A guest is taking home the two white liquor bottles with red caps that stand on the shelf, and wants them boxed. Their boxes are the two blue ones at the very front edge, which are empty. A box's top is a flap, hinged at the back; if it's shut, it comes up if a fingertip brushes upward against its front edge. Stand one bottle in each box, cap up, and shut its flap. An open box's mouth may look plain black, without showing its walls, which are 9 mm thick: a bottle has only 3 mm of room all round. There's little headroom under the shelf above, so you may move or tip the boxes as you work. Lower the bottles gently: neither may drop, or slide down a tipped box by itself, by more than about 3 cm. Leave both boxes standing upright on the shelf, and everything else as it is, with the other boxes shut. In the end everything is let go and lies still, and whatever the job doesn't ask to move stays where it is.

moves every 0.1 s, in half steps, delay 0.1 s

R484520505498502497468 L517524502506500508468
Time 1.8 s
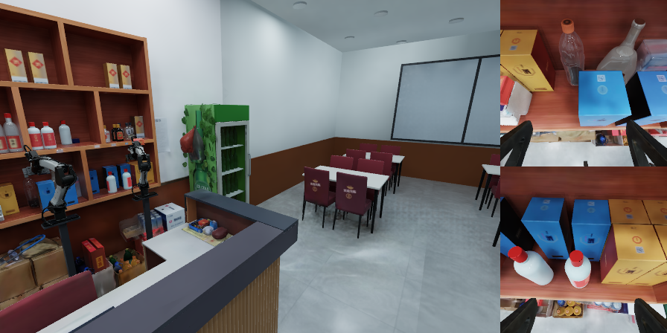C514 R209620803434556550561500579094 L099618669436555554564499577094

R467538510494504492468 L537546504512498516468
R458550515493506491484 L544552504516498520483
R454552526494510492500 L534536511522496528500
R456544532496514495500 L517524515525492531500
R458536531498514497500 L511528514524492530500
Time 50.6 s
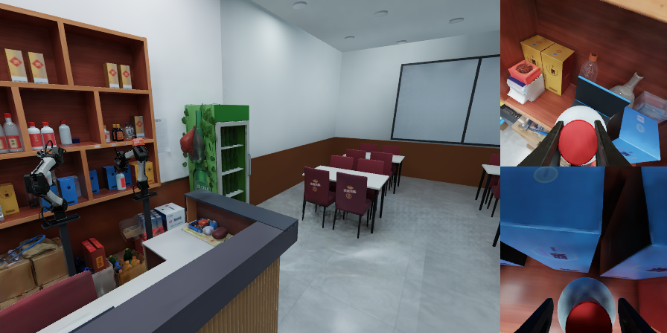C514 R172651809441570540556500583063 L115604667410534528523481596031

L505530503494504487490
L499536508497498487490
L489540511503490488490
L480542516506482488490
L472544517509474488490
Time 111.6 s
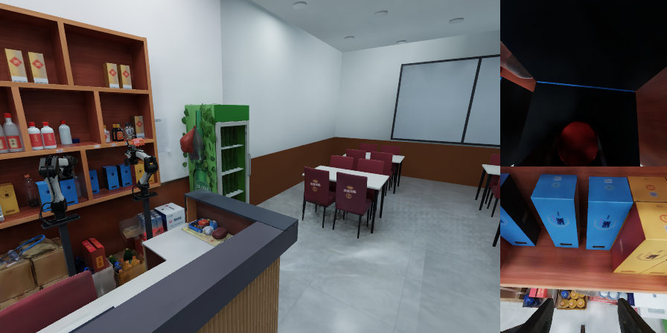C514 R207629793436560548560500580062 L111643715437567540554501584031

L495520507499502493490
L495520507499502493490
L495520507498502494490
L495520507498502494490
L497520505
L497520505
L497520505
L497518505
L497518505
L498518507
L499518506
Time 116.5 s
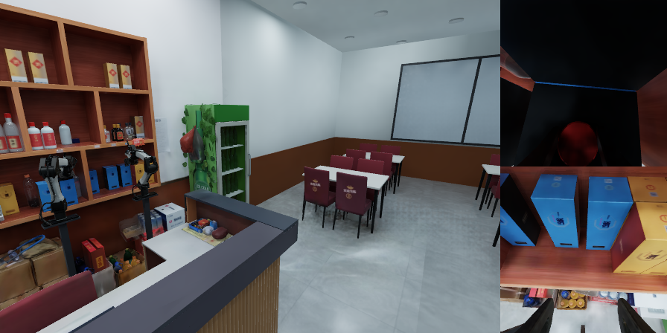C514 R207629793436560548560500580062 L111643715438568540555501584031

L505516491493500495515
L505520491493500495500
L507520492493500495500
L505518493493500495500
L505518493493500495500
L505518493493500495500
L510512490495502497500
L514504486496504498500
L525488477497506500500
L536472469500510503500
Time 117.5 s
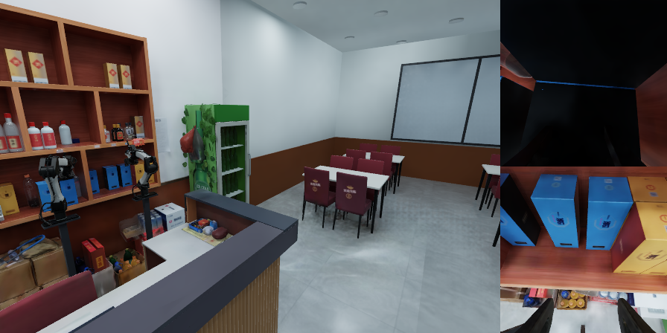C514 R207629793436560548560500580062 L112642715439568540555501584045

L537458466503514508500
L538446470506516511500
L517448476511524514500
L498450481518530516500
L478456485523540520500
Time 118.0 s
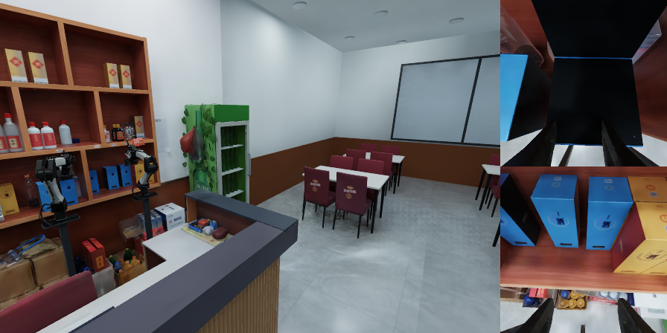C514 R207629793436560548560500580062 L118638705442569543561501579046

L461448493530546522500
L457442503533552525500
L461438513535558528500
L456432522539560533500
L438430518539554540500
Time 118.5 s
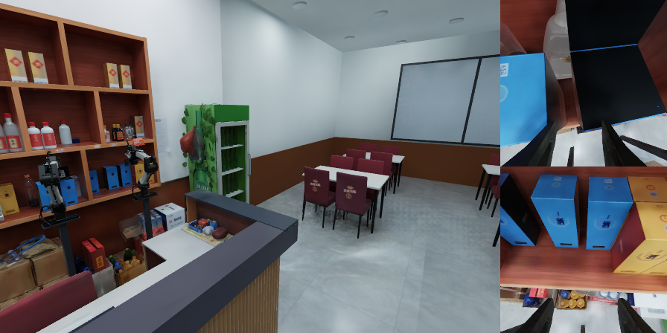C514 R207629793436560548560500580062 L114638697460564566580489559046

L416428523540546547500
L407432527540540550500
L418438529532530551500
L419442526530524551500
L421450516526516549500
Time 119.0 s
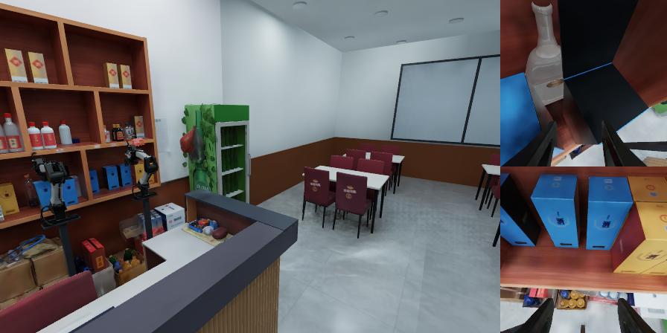C514 R207629793436560548560500580062 L108633699477547585592482535046

L418454509523510545500
L421458506520504545500
L422450508527504545500
L422440511533502545500
L429442507529498543500
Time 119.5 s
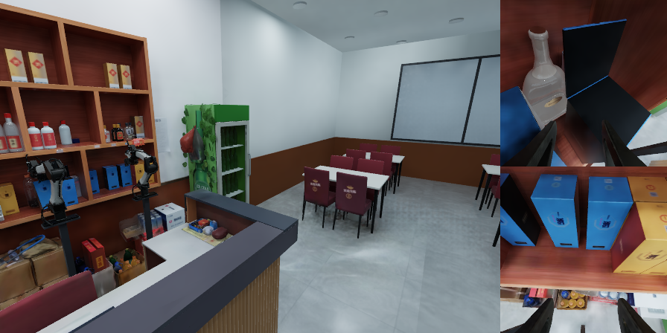C514 R207629793436560548560500580062 L102631701486535593596483521046

L442446505521494540500
L453450502516490536500
L463458501512492531500
L472462507509496528500
L475466504510496525500
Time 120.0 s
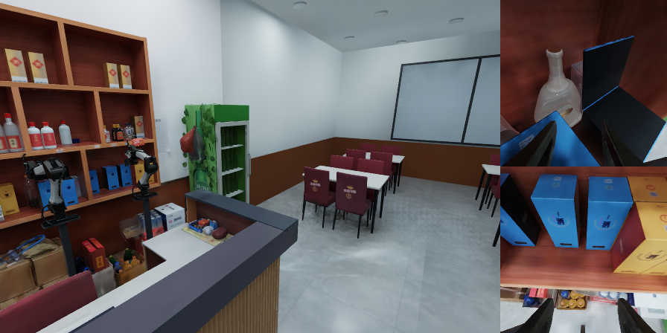C514 R207629793436560548560500580062 L097628701483527595597489521046

L475468504510496525500
L477466506510496525500
L477468506509496524500
L477468506509496524500
L477468506509496524500
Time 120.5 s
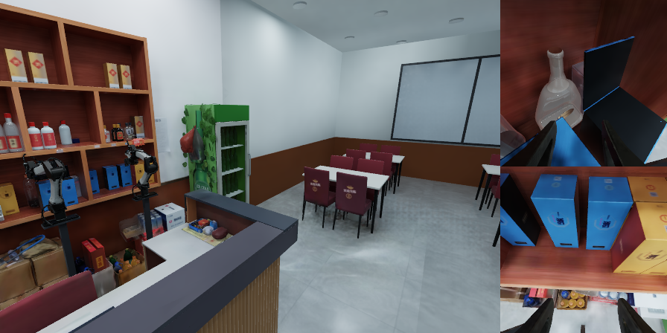C514 R207629793436560548560500580062 L096628701482527595597489521046

L477468506509496524500
L477468506509496524500
L477468506509496524500
L479470506507498522500
L484470505508498519500
L488474504506498518500
L490474503506500518500
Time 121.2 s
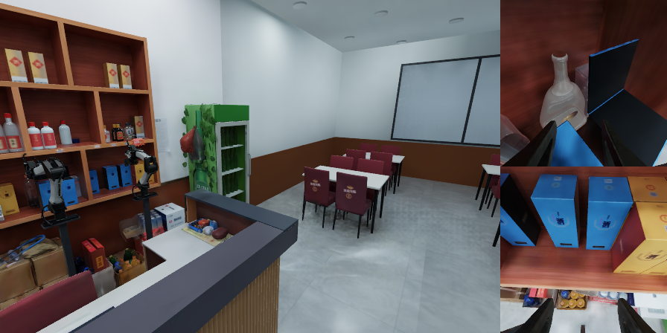C514 R207629793436560548560500580062 L095627702480525595597493523046

L492476503507500515500
L494476502506500513500
L494478502506500513500
L494478502506500513500
L494478502506500513500
L494478502506500513500
L494478502506500513500
L494478502506500513500
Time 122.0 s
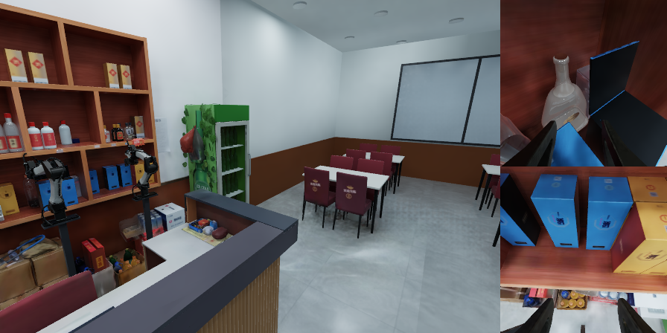C514 R207629793436560548560500580062 L094626702479524595597494523046

L494482502504500512500
L496486501502500509500
L498492501502500506500
L500494500
L500494500
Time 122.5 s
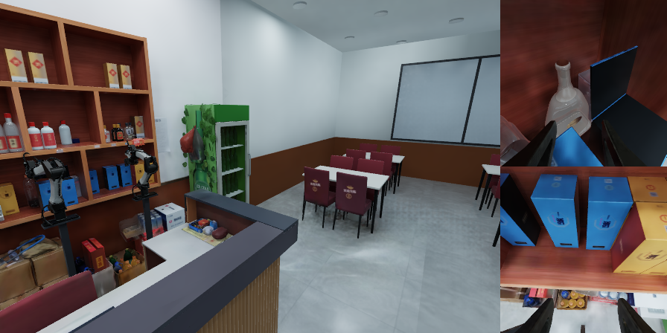C514 R207629793436560548560500580062 L094625702478522595597497523046

hold
hold
hold
L486498521500504503460
L473496544498510501460
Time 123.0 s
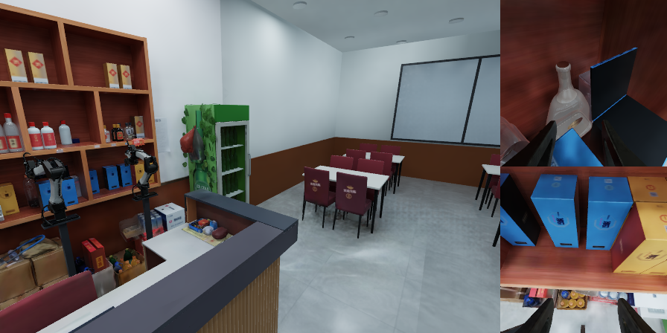C514 R207629793436560548560500580062 L093624702478521595597498523035

L461494564498514501476
L460480575502516506500
L483472579505516509500
L499472580505516509500
L520472571503512508500
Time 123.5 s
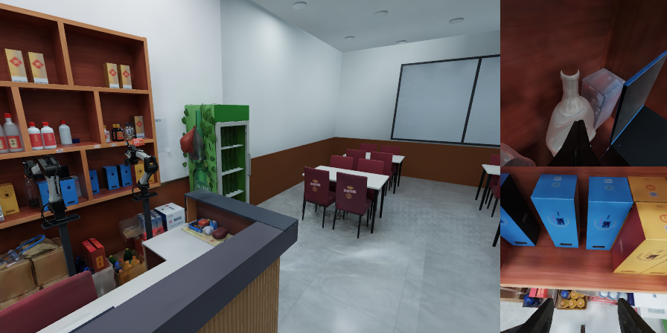C514 R207629793436560548560500580062 L086627712484524596598495517000

L530472561503508508500
L547472524501500504500
L558470495500496503500
L572474471496490501500
L586480463492488499500
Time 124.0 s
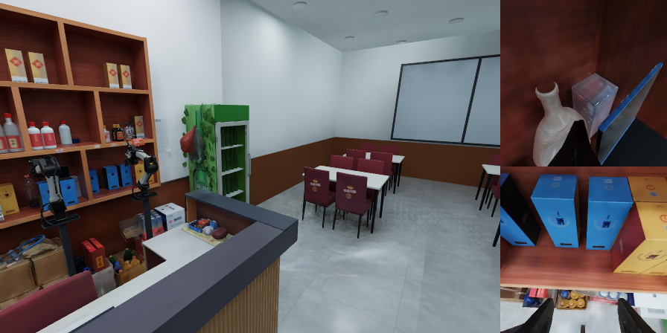C514 R207629793436560548560500580062 L092626718485524596599499516000

L588500469484480492500
L586520473476472486500
L575540479472464481500
L566552481470460478500
L542566479470452478500
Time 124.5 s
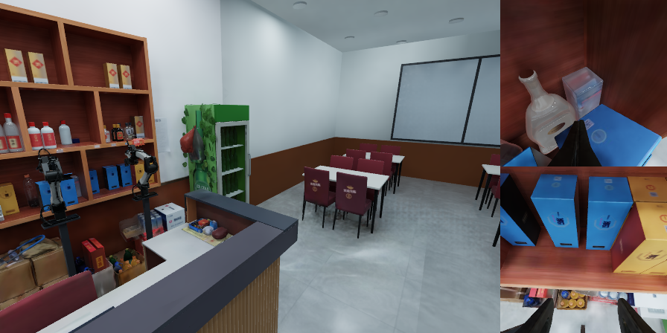C514 R207629793436560548560500580062 L109623713472531591596502529000

L524572476470444478500
L511572476472446481500
L506566475478450485500
L499558476483458488500
L497556480486466488500
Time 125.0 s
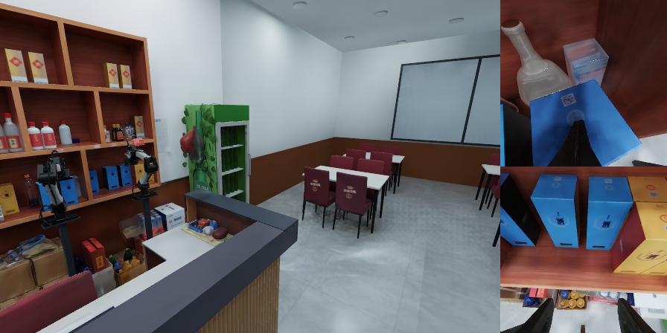C514 R207629793436560548560500580062 L116634713455547576586499551000

L498548484488474491500
L500548487488480491500
L501546489488486491500
L503546490488490491500
L506542488487494493500
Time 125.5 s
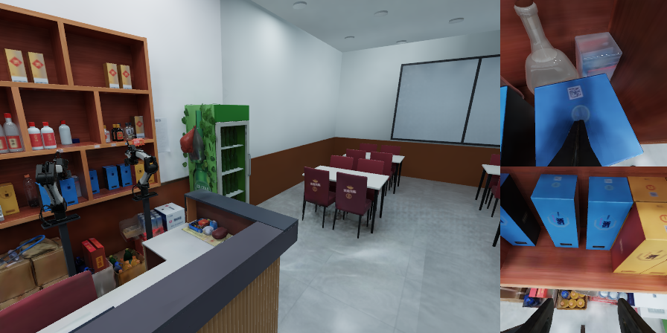C514 R207629793436560548560500580062 L115637711448548570580498561000

L507540487485494494500
L518518478488492494500
L526496469490490497500
L536470459494488499500
L540444453498488501500
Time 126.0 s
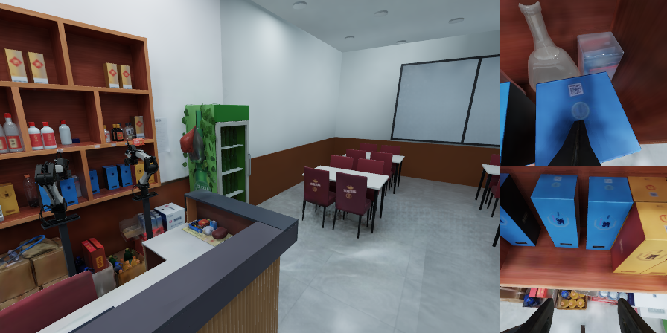C514 R207629793436560548560500580062 L117637710446549568578498563000

L526444465501490502500
L510452477502490503500
L500474484500492500500
L504486489
L505482493
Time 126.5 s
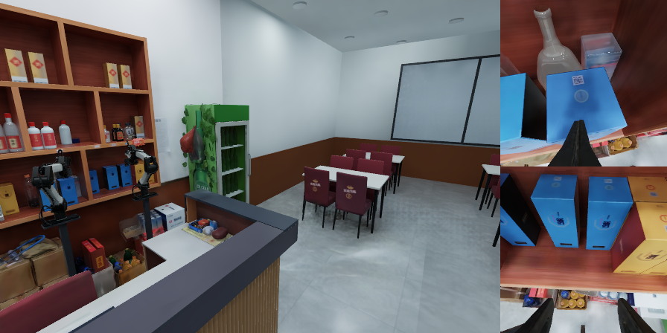C514 R207629793436560548560500580062 L121632706443549566575500566000

L505478496
L505476496
L505476496
L504476499
L504476499
L504476499
L504476499
L504476499
L504478499
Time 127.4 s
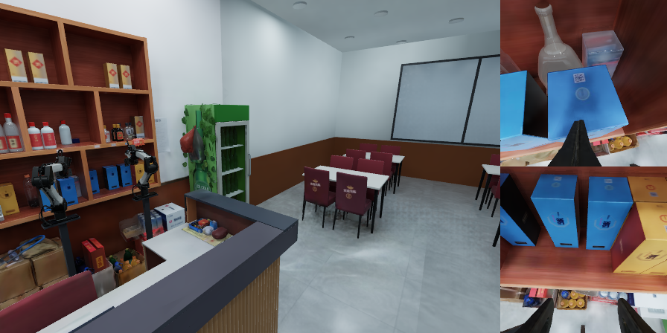C514 R207629793436560548560500580062 L121632705442549565575500566000

L503486498
L502494496
L502498496
L500496497
L502496499
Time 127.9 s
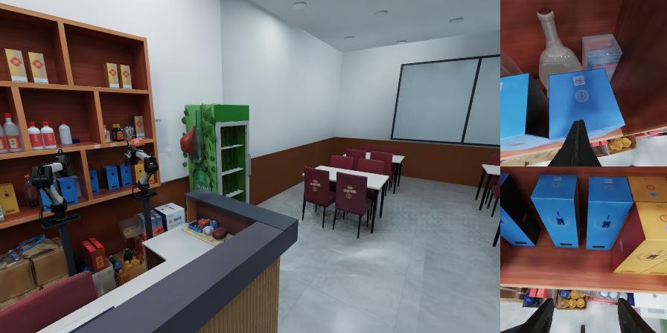C514 R207629793436560548560500580062 L121630705442549565574499567000

L502494499
L502494499
L502494499
L502494499
L502494499
L502494499
L502496499
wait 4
L510490474501498502540
L519480447501498502540
L519480444501498502540
L519486437497496500540
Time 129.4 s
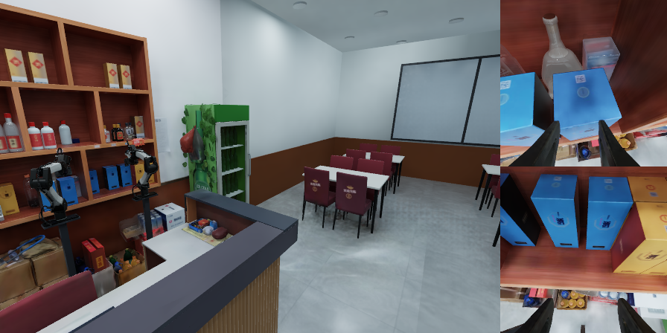C514 R207629793436560548560500580062 L123627701441546567575498567043

L518500442493496498533
L518502445490496497514
L511504459493496498500
L508504465493496498500
L506508469493498498500
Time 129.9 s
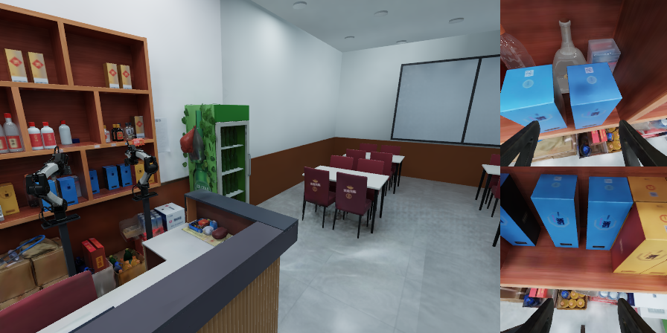C514 R207629793436560548560500580062 L127622691440545566573498568079

L508506471494498499500
L507502474
L507502479
L504502482
L504502482
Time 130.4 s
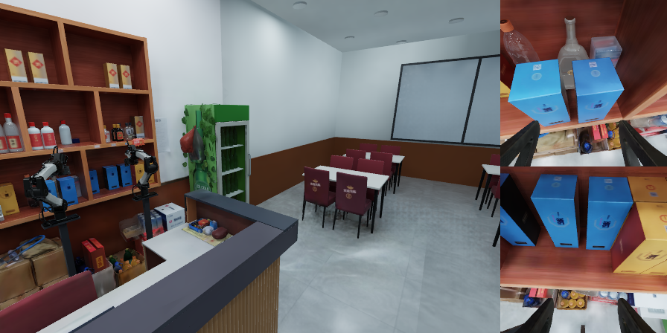C514 R207629793436560548560500580062 L129621685440545566573498568079

L504502482
L503506485
L503506490
L499508496
L500508500
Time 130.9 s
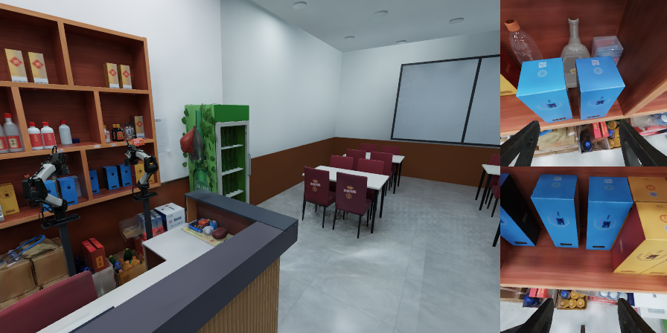C514 R207629793436560548560500580062 L130620682440545566573498568079

L498506501
L497506500
L498506501
L498506501
L498506501
L498506501
L498506501
L498506501
L498506501
L498506501
L498506501
L498506501
L498506501
L498506501
L498506501
L498506501
L498504501
L498504501
L498504501
hold
